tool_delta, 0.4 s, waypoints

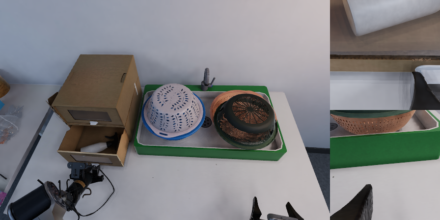R 315 748 155, 15 31 94, 99 1 -17, 100. L -384 869 344, 7 61 79, 100 1 -10, 31. Camera 889, -5 79 61, 100 6 0

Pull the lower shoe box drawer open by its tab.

L475502469500499500469
